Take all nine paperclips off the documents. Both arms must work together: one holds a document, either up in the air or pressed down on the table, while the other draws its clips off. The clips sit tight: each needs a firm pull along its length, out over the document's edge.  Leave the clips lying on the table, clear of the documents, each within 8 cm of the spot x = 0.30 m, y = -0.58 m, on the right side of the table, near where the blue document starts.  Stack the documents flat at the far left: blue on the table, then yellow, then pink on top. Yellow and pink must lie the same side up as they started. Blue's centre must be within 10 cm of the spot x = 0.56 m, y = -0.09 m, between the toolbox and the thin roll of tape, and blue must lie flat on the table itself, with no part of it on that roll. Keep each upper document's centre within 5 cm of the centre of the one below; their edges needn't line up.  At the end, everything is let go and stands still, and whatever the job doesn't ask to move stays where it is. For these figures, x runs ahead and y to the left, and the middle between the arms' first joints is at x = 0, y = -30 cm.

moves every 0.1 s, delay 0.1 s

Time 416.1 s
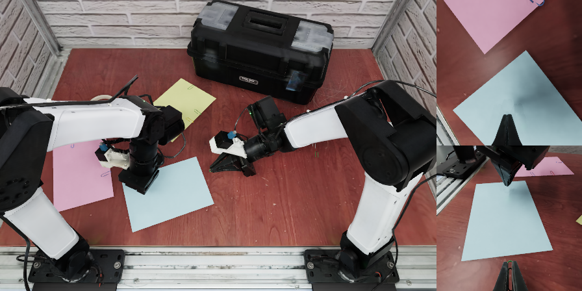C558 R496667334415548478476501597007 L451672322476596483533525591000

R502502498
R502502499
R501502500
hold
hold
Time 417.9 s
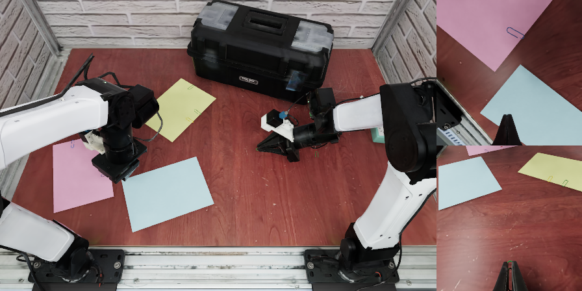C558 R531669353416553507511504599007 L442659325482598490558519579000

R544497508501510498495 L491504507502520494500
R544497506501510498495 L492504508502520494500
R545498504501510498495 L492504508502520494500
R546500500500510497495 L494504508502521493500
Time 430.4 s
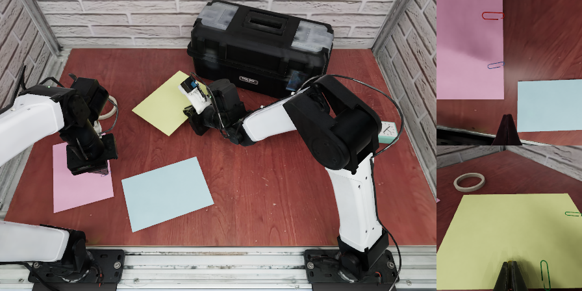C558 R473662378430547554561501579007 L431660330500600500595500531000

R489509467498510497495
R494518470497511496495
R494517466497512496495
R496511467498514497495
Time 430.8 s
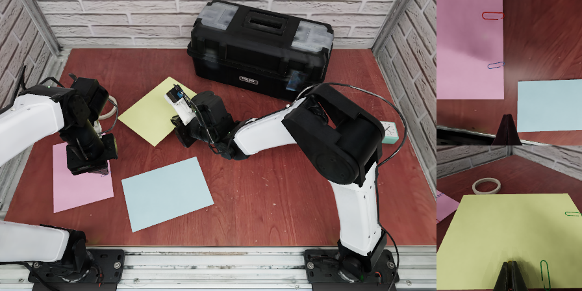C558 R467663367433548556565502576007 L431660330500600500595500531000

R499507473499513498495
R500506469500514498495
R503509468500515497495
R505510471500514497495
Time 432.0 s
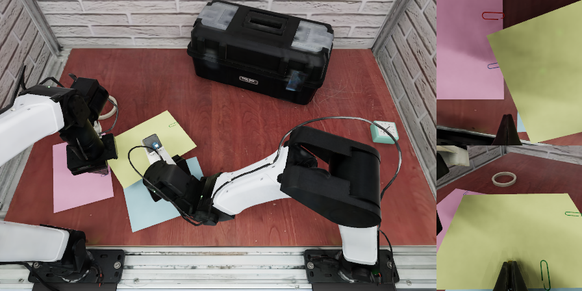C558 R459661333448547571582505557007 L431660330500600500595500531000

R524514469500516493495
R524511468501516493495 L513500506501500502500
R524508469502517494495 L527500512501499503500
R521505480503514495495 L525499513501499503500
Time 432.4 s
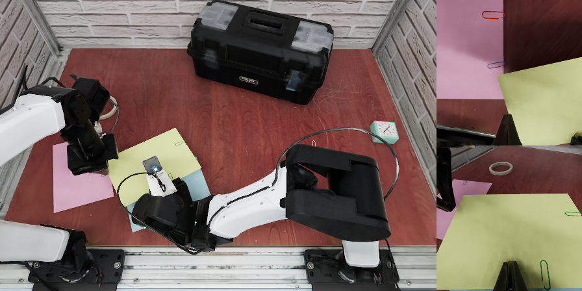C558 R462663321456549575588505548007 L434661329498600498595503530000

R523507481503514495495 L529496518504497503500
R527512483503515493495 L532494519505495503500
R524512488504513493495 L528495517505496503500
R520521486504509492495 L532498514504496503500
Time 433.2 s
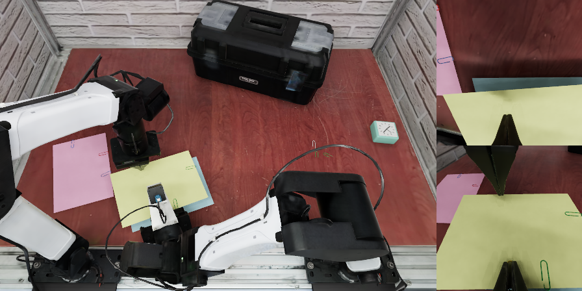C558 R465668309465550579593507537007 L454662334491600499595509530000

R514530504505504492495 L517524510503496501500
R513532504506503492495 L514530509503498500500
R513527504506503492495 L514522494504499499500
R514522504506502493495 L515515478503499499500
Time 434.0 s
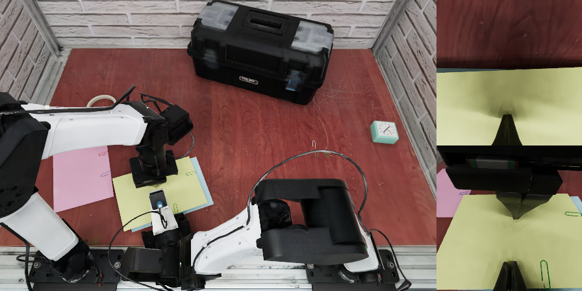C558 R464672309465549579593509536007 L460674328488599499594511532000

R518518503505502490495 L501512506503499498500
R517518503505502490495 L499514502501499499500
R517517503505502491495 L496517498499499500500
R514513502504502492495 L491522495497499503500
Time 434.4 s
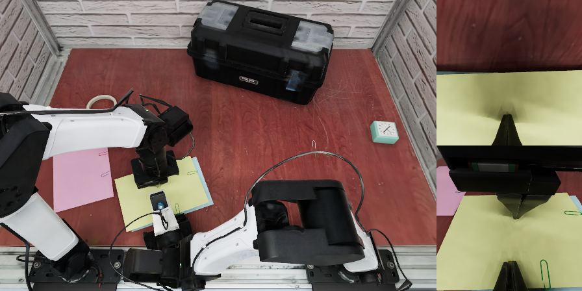C558 R466675310467548581594504535007 L461676329491600501594509532000

R510507501502501495495 L487526493495498505500
R508506501501501496495 L483534490494498507500
R508506501501501496495 L478543487493498509500
R510512492499497492495 L476546488494498509500
R513518483496494488495 L472550488495497511500
R514524476494491486495 L473549493497497511500
R516529468492488483495 L473549498499497511500
R518532462491487481495 L474548505502497511500
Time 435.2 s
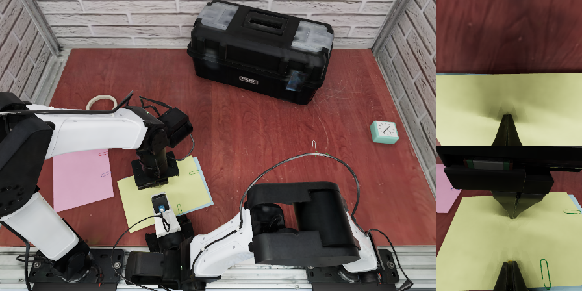C558 R466675310468547582594504534007 L461676328490600501594509533000

R518534457490485480495 L474547511505496511500
R518535454490484479495 L475547514507496511500
R519537451489483478495 L475547517508496511500
R518535449489482479495 L475547517508496511500
R517535447488481479495 L474547517508496511500
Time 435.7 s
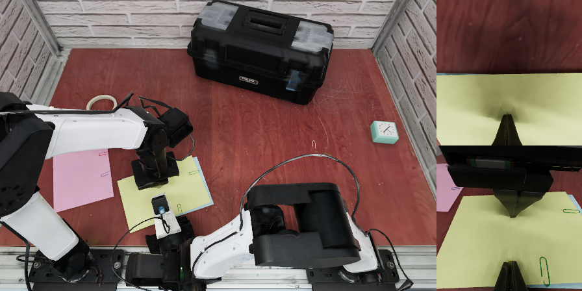C558 R466675308468547582593502535007 L461676328490600501594509533000

R516535450487482480495 L474547517508496511500
R511534471485488484495 L475547517508496511500
R500500500500500500495 L500500500500500500500
R500500500
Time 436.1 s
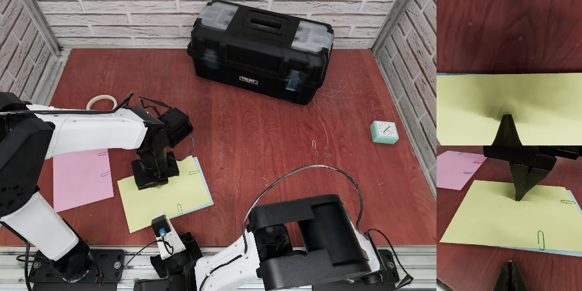C558 R469676300465546582591495542007 L461676328490600501594509533000

L498503499
R497502499 L498505500
R495502498497498501495 L498505500
R494502498496498501495 L498505500
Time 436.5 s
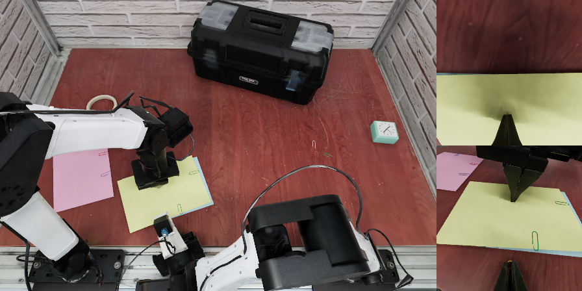C558 R471676301467544584591492540007 L461676328490600501594509533000

R494502497496498501495 L498505500
R493502497495498501495 L498505500
R493502497495498501495 L498505500
R501489503495498501495 L505496511500501501500
R509475509495499501495 L511487521500503501500
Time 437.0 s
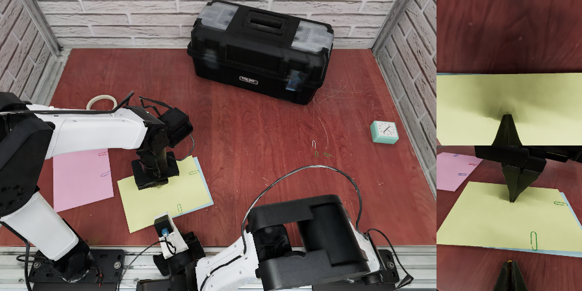C558 R471676301467544584591492540007 L461676328490600500594509533000

R520474519495501502495 L516486529501505501500
R525474529497504503495 L516488532501507500500
R525478533498506505495 L511493527500509501500
R524482532499506505495 L504498516499507502500
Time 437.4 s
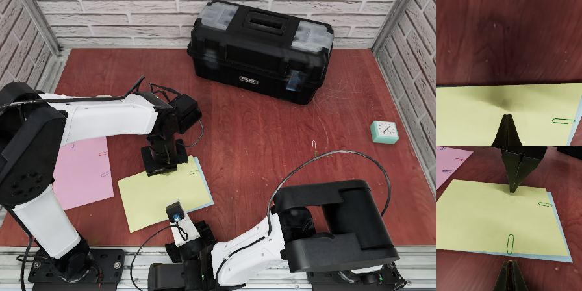C558 R481674308471551581592490538007 L467673338491600502595508530000

R523483530499506507495 L500498508499506502500
R522482530500506508495 L498498503500504502500
R523482531500506509495 L498497503500503502500
R523482531500506509495 L499497504
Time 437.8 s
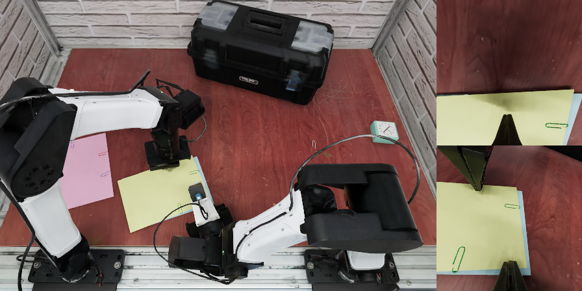C558 R493675318478554582594489532007 L468673339490600502596509527000

R522482530500506509495 L499497504
R522481529501506510495 L500498504
R522482529501506509495 L499500502
R524483529501506509495
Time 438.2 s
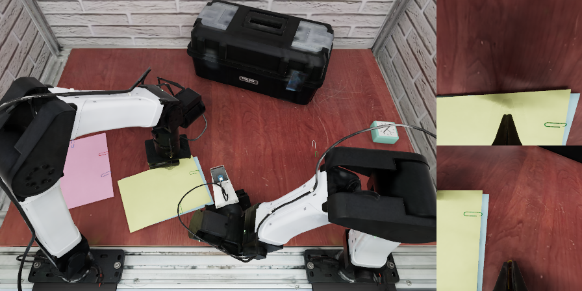C558 R505675326484556581596491525007 L468672340489599502596510525000

R523483529502506509495
R524483529502505509495
R524483528502505508495
R524483529503505508495
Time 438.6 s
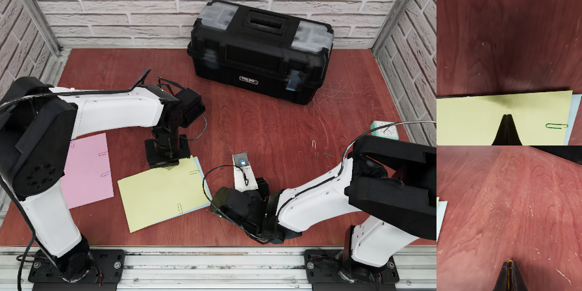C558 R518675335491558581598492517007 L467673340489599502596510524000

R524483528503505508495
R521484526503504508495
R521483525503504507495
R522482527504503507495
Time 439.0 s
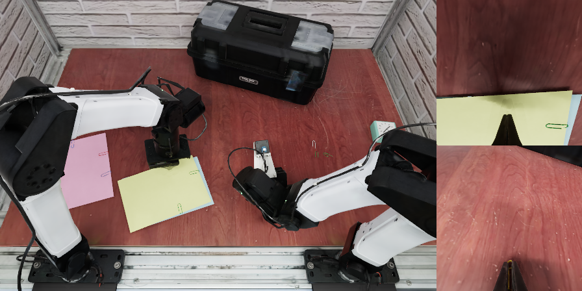C558 R529675341496561579599494510007 L467673340489599502596510524000

R518482524505503507495
R521483524505503506495
R522483525505503506495
R518482523505503506495
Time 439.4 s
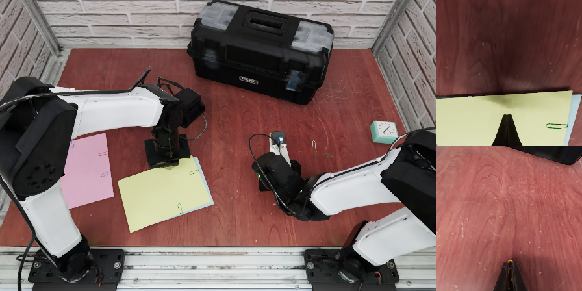C558 R540676347500563578600495504007 L467673340489599502596510524000

R519482523506502506495
R521482525506502506495
R518482522506502505495
R520482524507503505495
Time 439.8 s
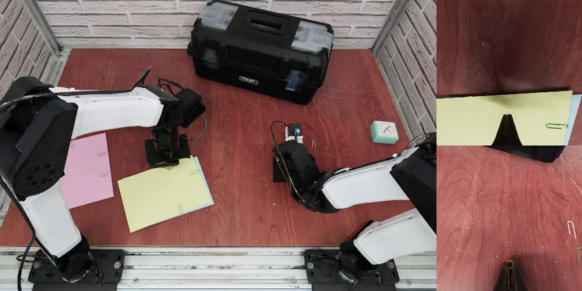C558 R550676351505565575600496497007 L467673340489599502596510524000

R522482525507503504495
R520482523507503504495
R518490522507502503495
R515498521507501503495
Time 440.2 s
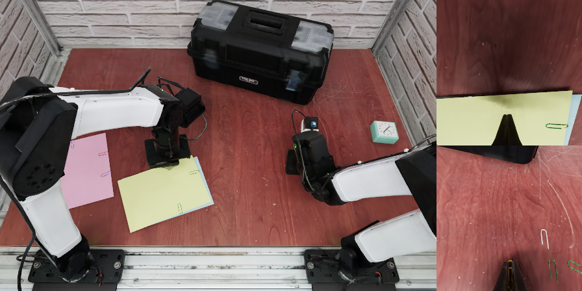C558 R557676355507566575600498493007 L467673340489599502596510524000

R512505519507500503495
R510512513505499501495
R504511504502498500495
R502511498
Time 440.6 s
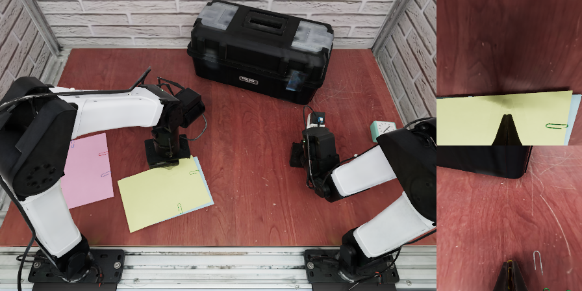C558 R561676363507558581600502490007 L467673340489599502596510524000

R502511492496498499514
R502510491495498499500
R502507492495499499509
R503504492495500499500
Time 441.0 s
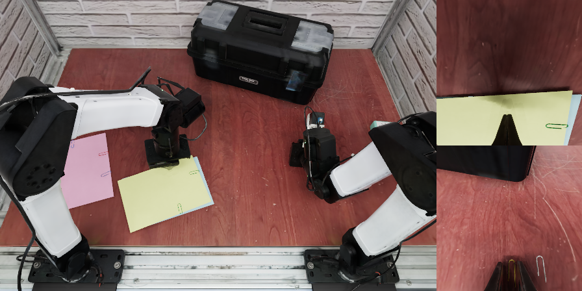C558 R560677363505558581600502492019 L467673340489599502596510524000

R500496490496500499500
R496488489496500499500
R484483487498499499500
R472478487501498500500
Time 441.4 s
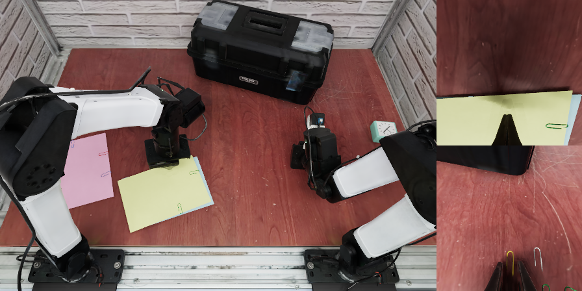C558 R557677357503564576600500496018 L467673340489599502596510524000

R464478489504499501500
R463479492507501502500
R473479500509503502500
R473478502510504503500
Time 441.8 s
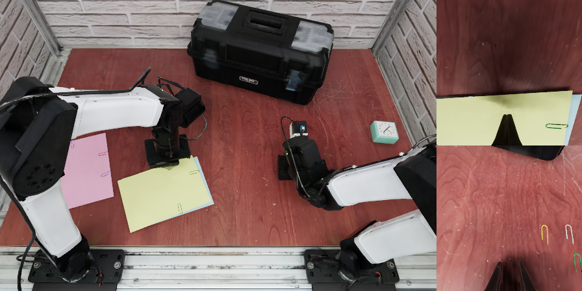C558 R547677350499567574600498504018 L467673340489599502596510524000

R469478502511504504500
R469478503511503505500
R468479501511504506500
R466478499511504506500
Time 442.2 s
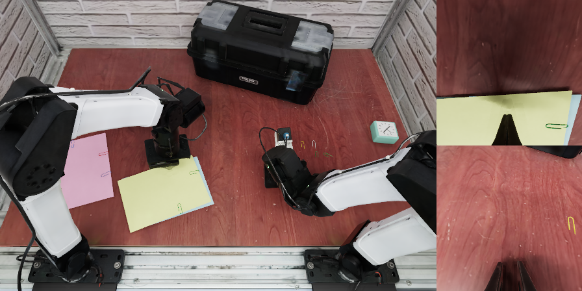C558 R539677346498566575600496506018 L467673340489599502596510524000

R466478500511503506500
R464479498510503506500
R464479496510504506500
R462480494510503507500
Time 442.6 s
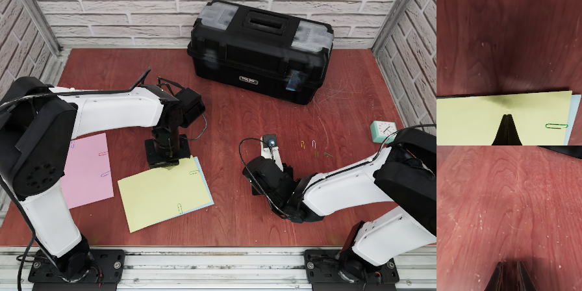C558 R528677341495564577599496511018 L467673340489599502596510524000

R461480493510503507500
R462480491510503507500
R458480489510502507500
R470480495509504508500
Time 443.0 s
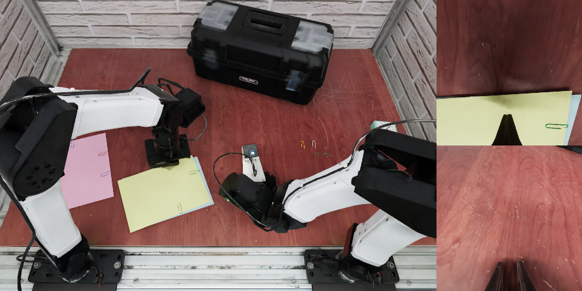C558 R516676335491562578599495516018 L467673340489599502596510524000

R470481494509504508500
R468482491509503507500
R458482485509501507500
R466481491508502508500
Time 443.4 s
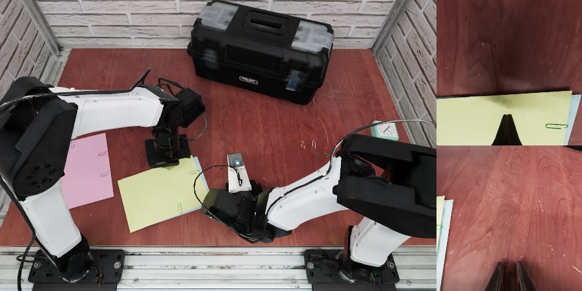C558 R507676329488560579598495518018 L467673340489599502596510524000

R469481490508503508504
R468482488508502507500
R460483481508500507500
R467482487507501507500
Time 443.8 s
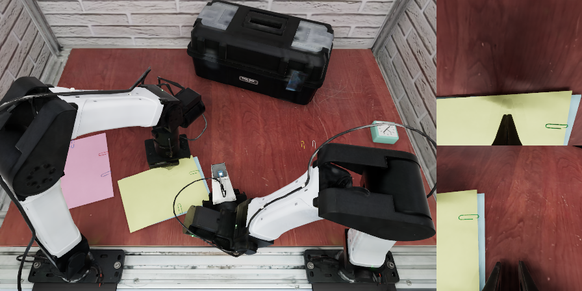C558 R497676323485559580598496521021 L467673340489599502596510524000

R469482487507502507500
R469483484507501506500
R464484480507500506500
R469485483506500507500
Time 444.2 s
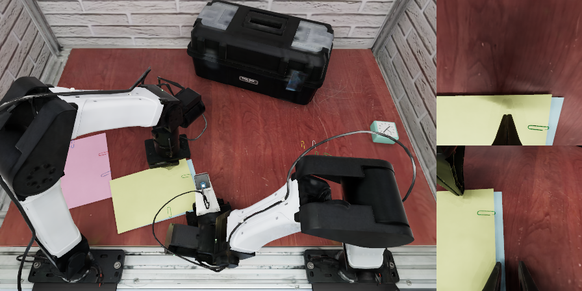C558 R488676317482557580597497524021 L467673340489599502596510524000

R475485487506501507500
R479484490506501506500
R478483489507501506500
R478484490506501507500
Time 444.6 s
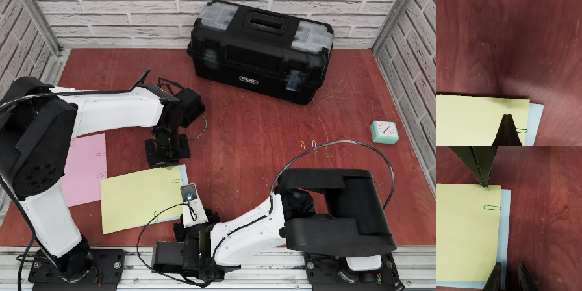C558 R483676312481557580597497526021 L467673340489599502596510524000

R481484492506501507500
R484484495506501507500
R484484495505501506500
R483484495505501507500
